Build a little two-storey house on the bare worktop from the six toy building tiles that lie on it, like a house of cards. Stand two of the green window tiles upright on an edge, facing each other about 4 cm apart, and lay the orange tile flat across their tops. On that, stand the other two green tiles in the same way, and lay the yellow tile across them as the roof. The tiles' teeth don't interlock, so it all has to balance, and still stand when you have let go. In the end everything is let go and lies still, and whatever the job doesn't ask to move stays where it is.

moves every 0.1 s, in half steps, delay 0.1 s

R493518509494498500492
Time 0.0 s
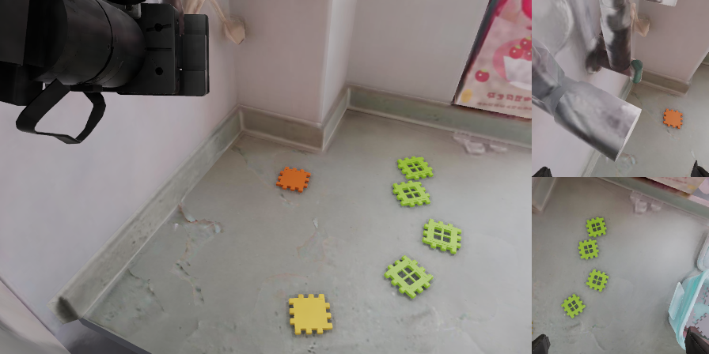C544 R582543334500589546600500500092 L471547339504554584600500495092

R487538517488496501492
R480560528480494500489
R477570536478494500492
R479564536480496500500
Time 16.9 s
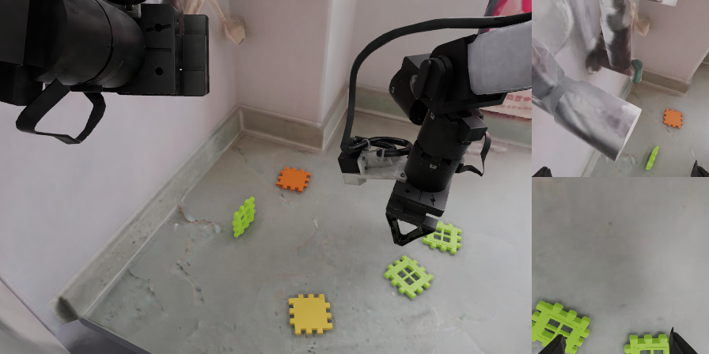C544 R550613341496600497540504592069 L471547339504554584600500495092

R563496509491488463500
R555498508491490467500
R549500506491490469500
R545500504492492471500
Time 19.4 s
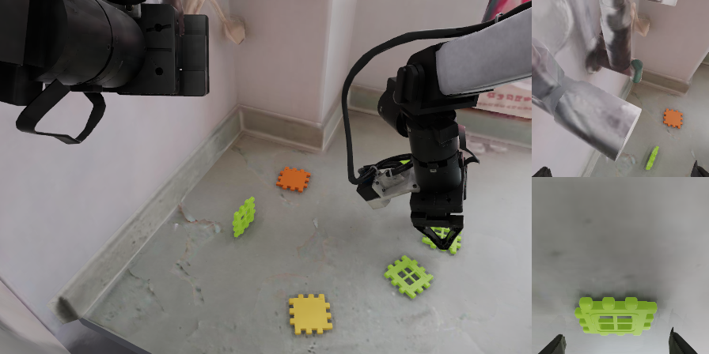C544 R565617343533593486535502594069 L471547339504554584600500495092

R498518496
R500520494
R501522492
R503520488
R503516486
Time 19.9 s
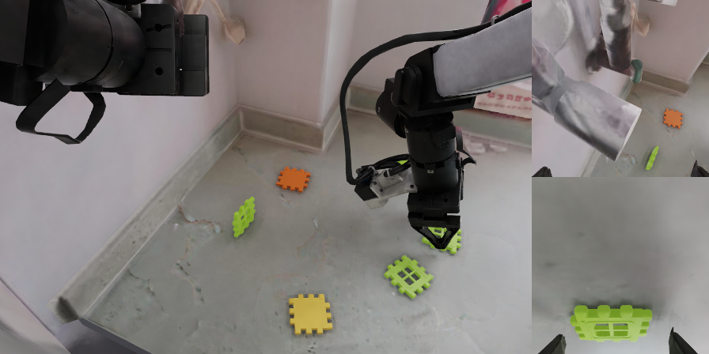C544 R565618344533594487534501594069 L471547339504554584600500495092

R503514486
R503514484
R503514484
R503514484
R503512488
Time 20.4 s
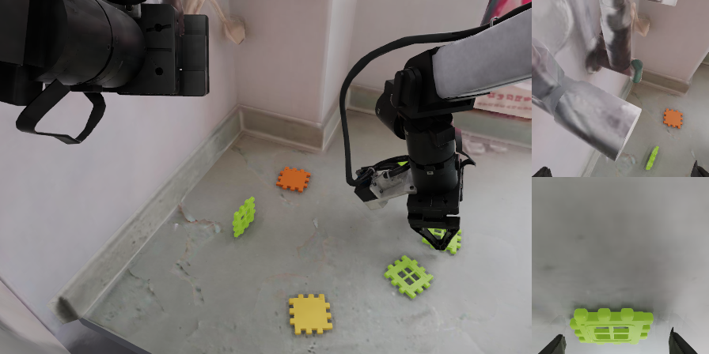C544 R565619343533593486534502594069 L471547339504554584600500495092

R501508492
R502504496
hold
hold
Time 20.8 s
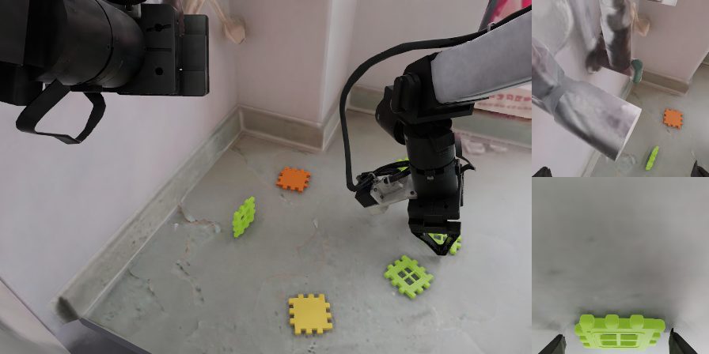C544 R565620342533593485534503594069 L471547339504554584600500495092

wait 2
R500500500500498500495
R500500500500498500495
R500500500500500500490
R500498500500500500490
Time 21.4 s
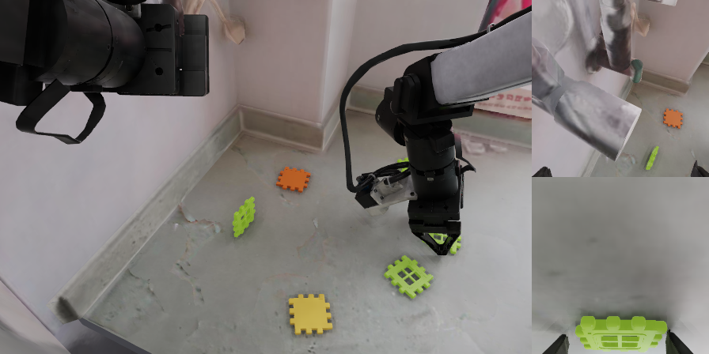C544 R565620342533593485534503594063 L471547339504554584600500495092

R500498500500498500490
R500498500500498500490
R500498500500500500490
R500498500500500500495
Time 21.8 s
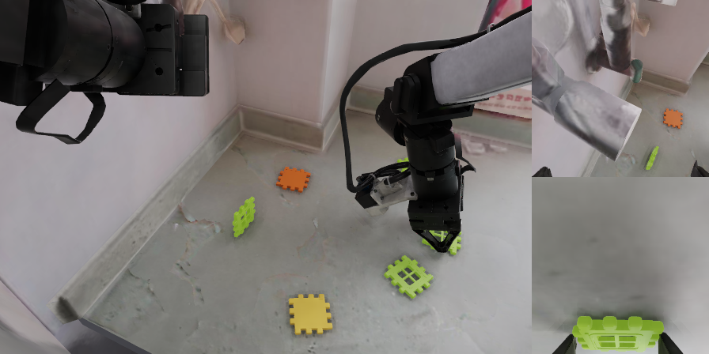C544 R565620342533593485534503594054 L471547339504554584600500495092

R500498500500500500495
R497484510506500503495
R492468521513500507505
R480458520516502519500
R467448519521502530500
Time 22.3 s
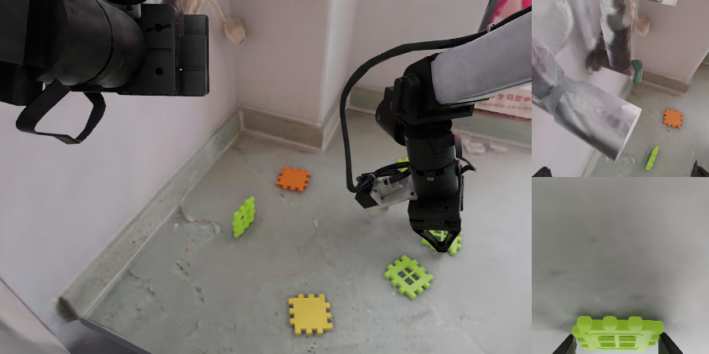C544 R565620342532594486533502594054 L471547339504554584600500495092

R447446514524504542500
R432452506522504550500
R423464496519506555500
R415470495517506555500
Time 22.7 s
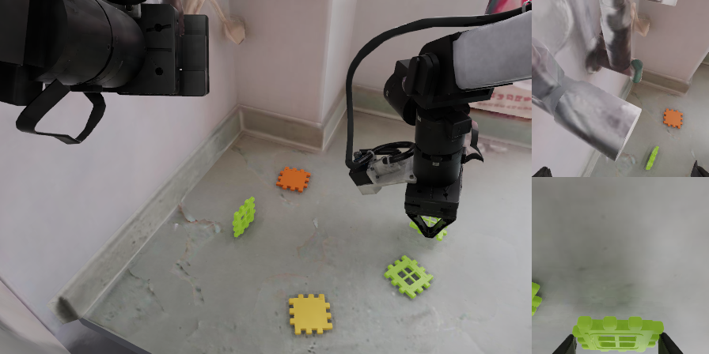C544 R558613344516599496534498594054 L471547339504554584600500495092

R409474493517506557500
R407474494519508557500
R401474490517508557500
R401474488517508557500
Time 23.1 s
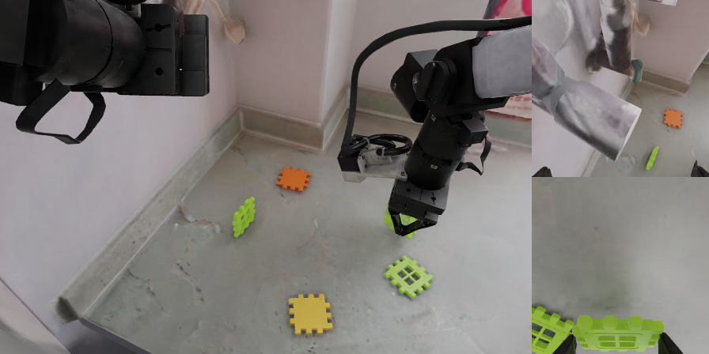C544 R545612344488599509536496593054 L471547339504554584600500495092

R401474488515508557500
R402474484513510557500
R402474484513510557500
R404474482511508557500
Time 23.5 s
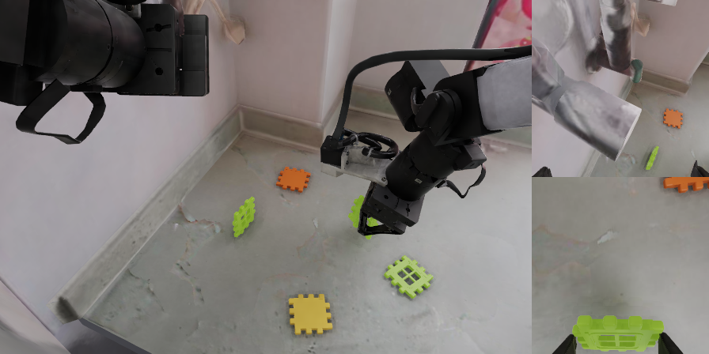C544 R534611344467592520539493592054 L471547339504554584600500495092

R406476482511508555500
R408476483511508555500
R412476481509508555500
R416478481508508553500
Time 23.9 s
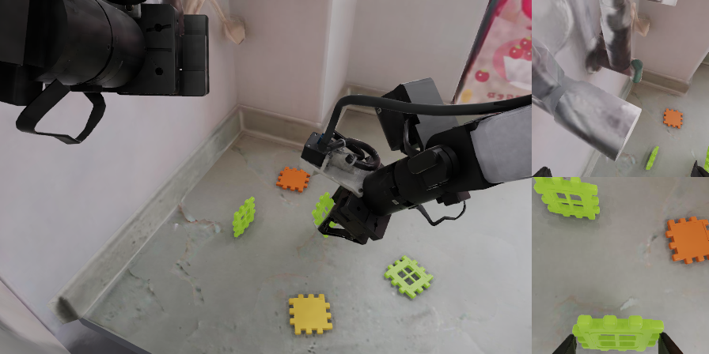C544 R520610344446577534543491590054 L471547339504554584600500495092

R420482480506506552500
R430490480502506548500
R452506480493504535500
R464518479490504529500
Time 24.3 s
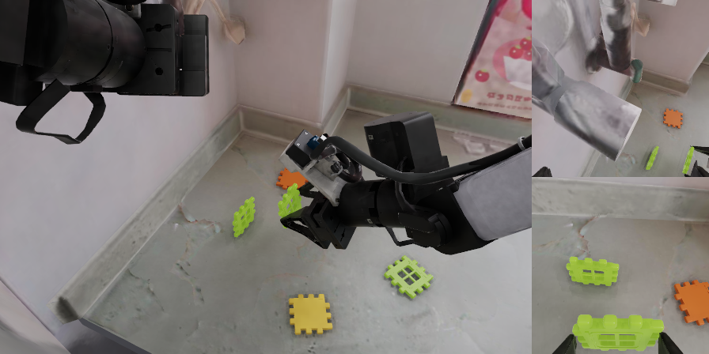C544 R507606343428554545547490588054 L471547339504554584600500495092

R467514487496504528500
R469516487496502526500
R479520488492502519500
R487520491491504513500
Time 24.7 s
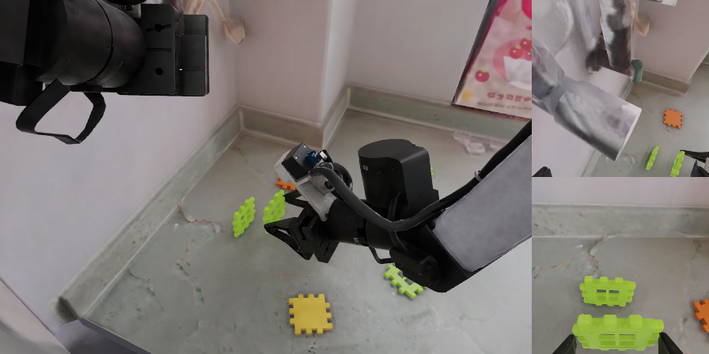C544 R502608342422542547549492587054 L471547339504554584600500495092

R490516495493502511500
R492518497495502510500
R494520497495502510500
R496520494495502508500
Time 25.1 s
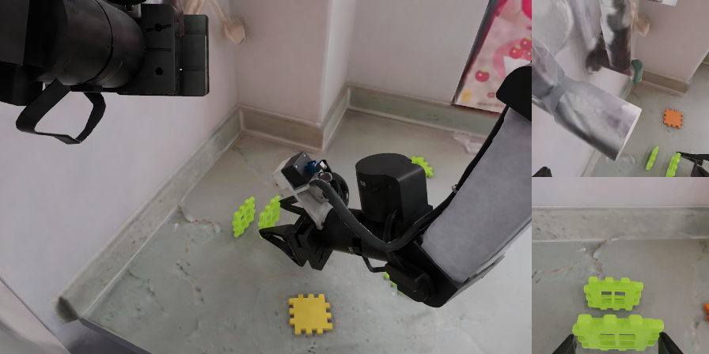C544 R500610342421537548550494587054 L471547339504554584600500495092

R496514494493502507500
R498508496494502504500
R498500498494502504500
R498500498494502502500
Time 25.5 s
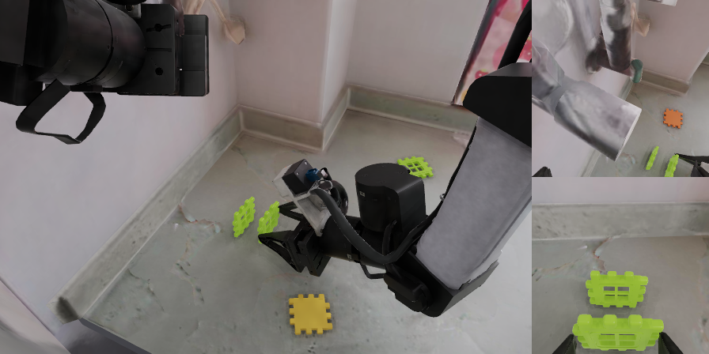C544 R500612342420536548550495587054 L471547339504554584600500495092

R498500498494502502500
R496506498494500504500
R496512498494498504500
R496514498
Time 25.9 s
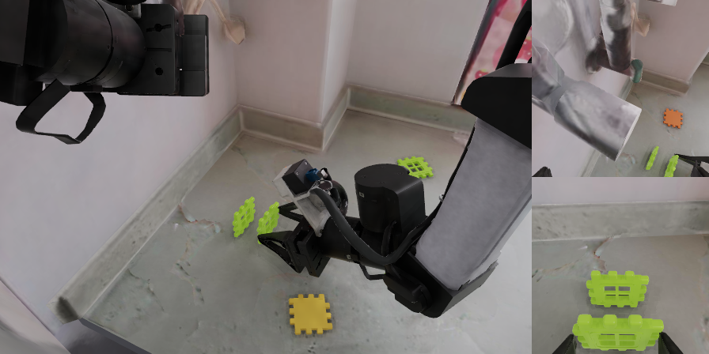C544 R500612341420537548550497586054 L471547339504554584600500495092

R496510498
R494504500
R496502500
R496500500
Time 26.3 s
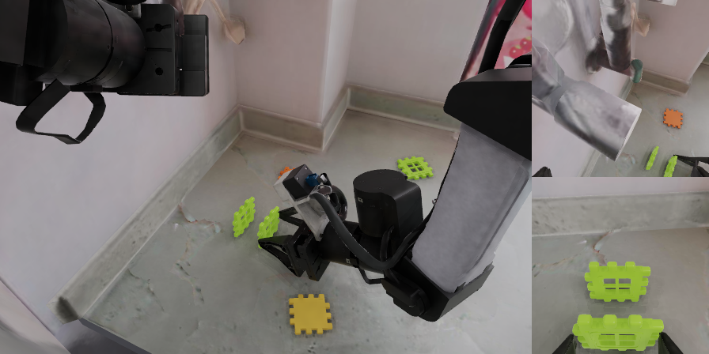C544 R500615341420537548551498586054 L471547339504554584600500495092

R494498500
R494498500
R496498500
R496498500
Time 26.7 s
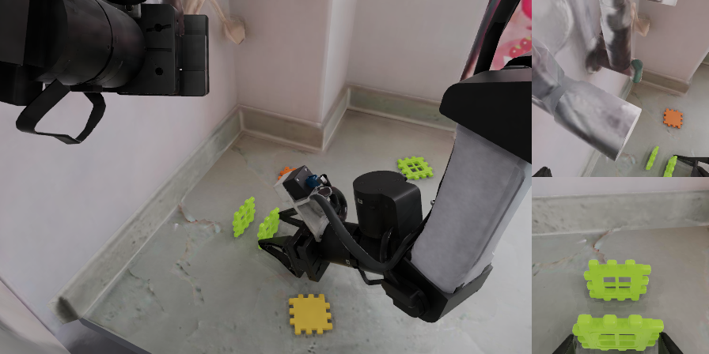C544 R500615341420537548551498586054 L471547339504554584600500495092

R496498500
R496498500
R496498502
R498498502
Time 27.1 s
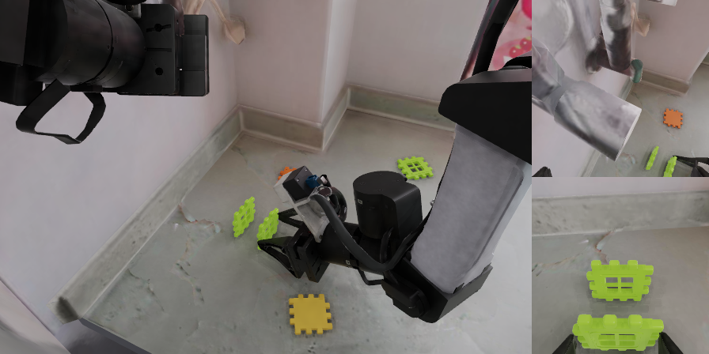C544 R500615341420537547550499587054 L471547339504554584600500495092

R498498502
R498498502
R498498502
R500498502500500500516
R500498502500500500516
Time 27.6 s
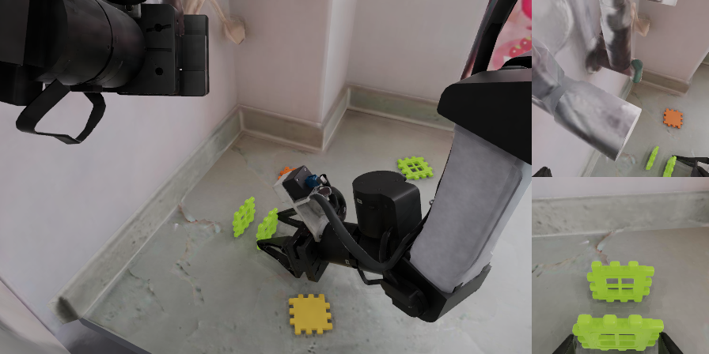C544 R500615341419537547550499587057 L471547339504554584600500495092

R500498502500500500509
hold
hold
hold
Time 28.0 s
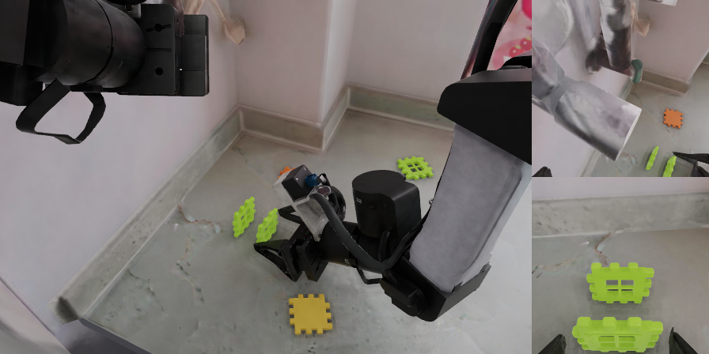C544 R500615341419537546550499587069 L471547339504554584600500495092

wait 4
R500496502
hold
R500496502
R500496500
R500496500
R500496500
hold
hold
hold
R509492493
R521486486502500500500
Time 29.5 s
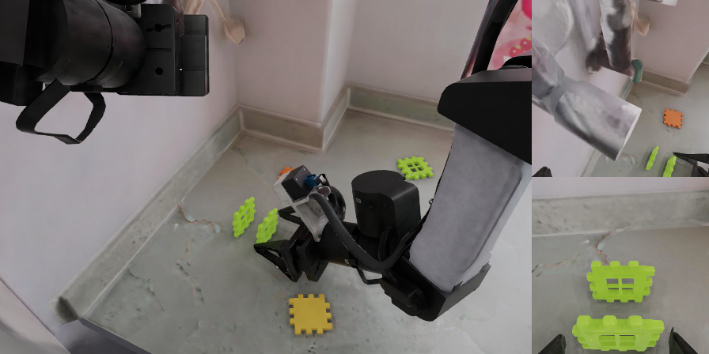C544 R499614341419536546549499587069 L471547339504554584600500495092

R536486479500496496500
R552494478495494490500
R560494501492486481500
R562492523492478475500
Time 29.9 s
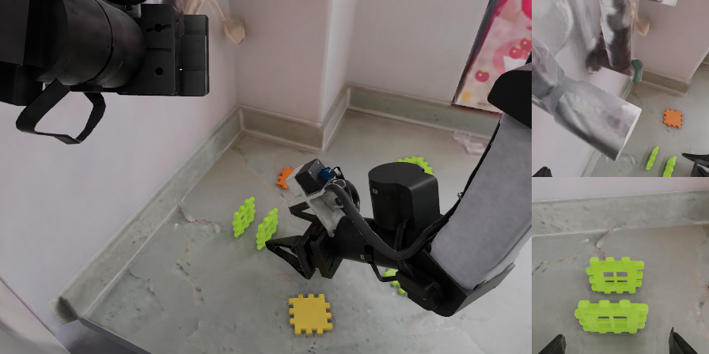C544 R507614339421544543549504587069 L471547339504554584600500495092

R541476535505476482500
R525462556515472485500
R521476560508470481500
R524482566508474481500
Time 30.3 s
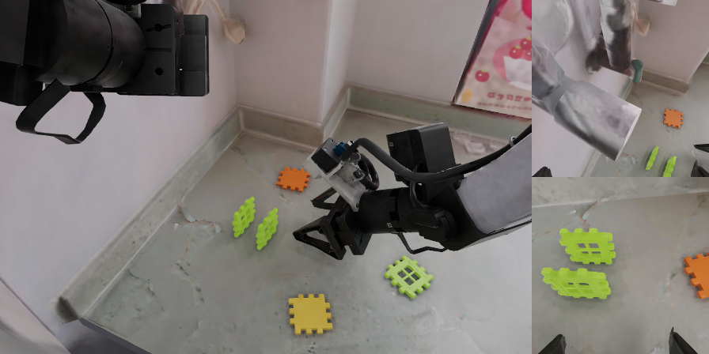C544 R514612346424556533543506590069 L471547339504554584600500495092

R508488578510474481500
R496508575504476476500
R492514571502480478500
R488518571504484478500
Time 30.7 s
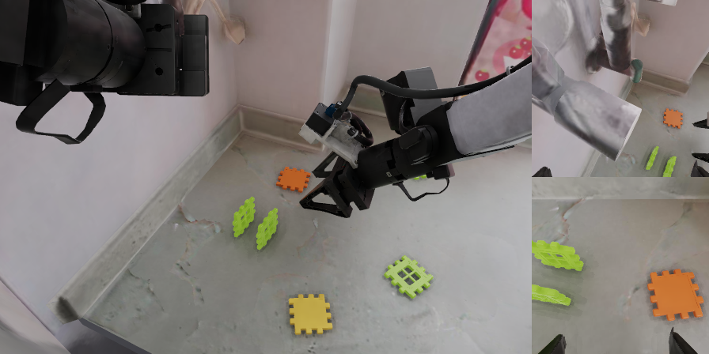C544 R515608358427564524534504594069 L471547339504554584600500495092

R485528565502486476500
R485534557500488476500
R484536547500490478500
R483534536501490482500
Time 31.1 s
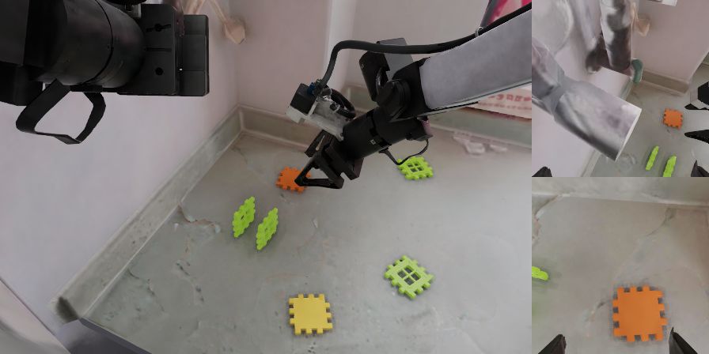C544 R513608370433572519528501596069 L471547339504554584600500495092

R488540523499492484500
R493546515499494486500
R495548508497494488500
R494550504497494488500
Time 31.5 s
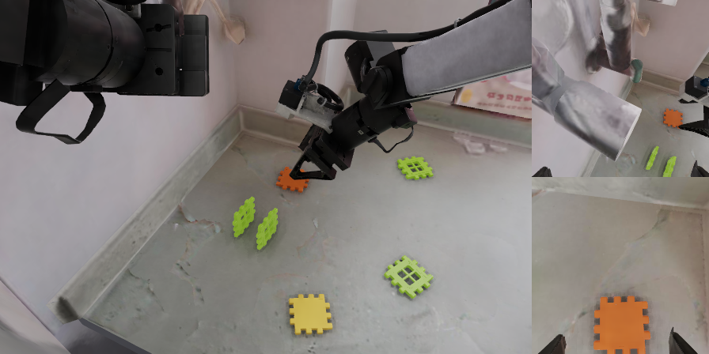C544 R511610373436575518526500596069 L471547339504554584600500495092

R494548504497494488500
R494548504497494488500
R494544502495494490500
R496538500497496492500
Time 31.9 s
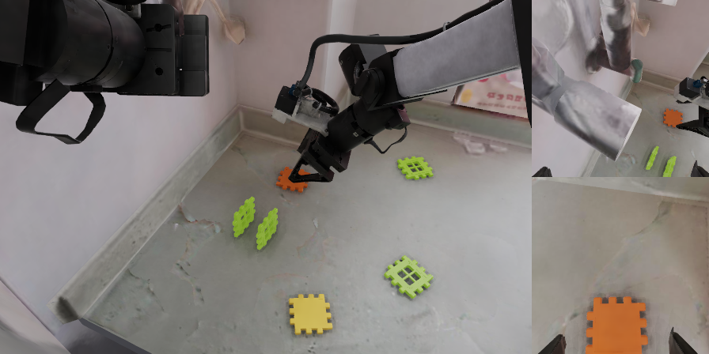C544 R511613375438577517525499597069 L471547339504554584600500495092

R496534498498496494500
R496532496498496494500
R496532496498496494500
R496530496498496494500
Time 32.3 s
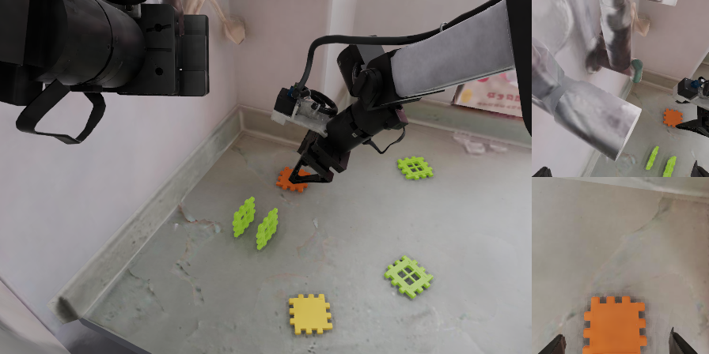C544 R511614375439578516525499597069 L471547339504554584600500495092

R496526496
R498514500
R500504502
hold
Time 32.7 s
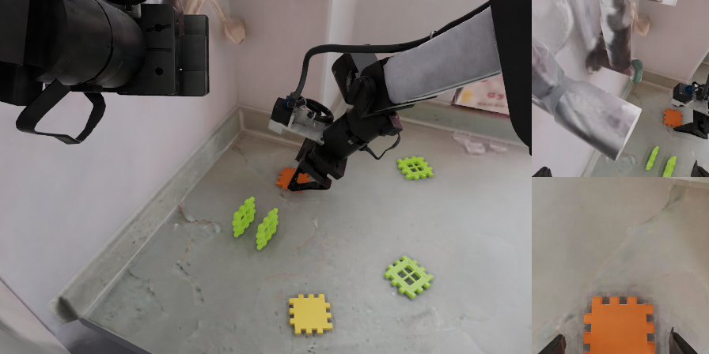C544 R510617374441579515524500597069 L471547339504554584600500495092

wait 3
R498506500
R498512500
R498518500
R498518500
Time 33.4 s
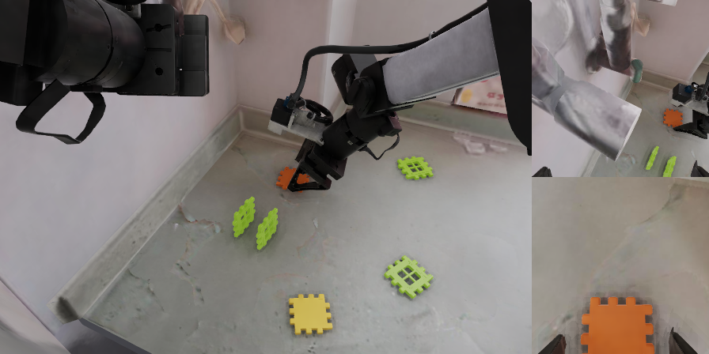C544 R510618374441579515523500597069 L471547339504554584600500495092

R498516498
R500514496
R500510494
R500508494
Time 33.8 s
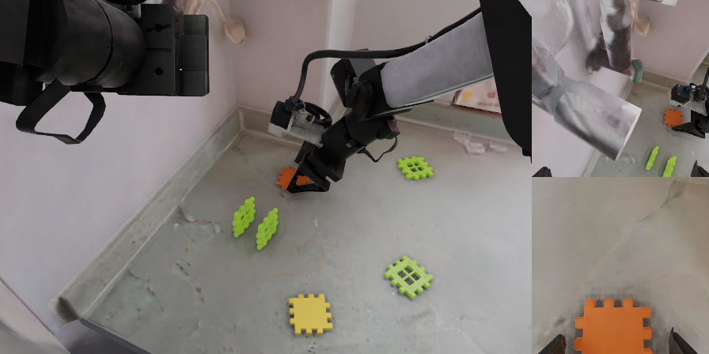C544 R510619375441579515523499597069 L471547339504554584600500495092

R500508494
R500508494
R499508492
R501510492
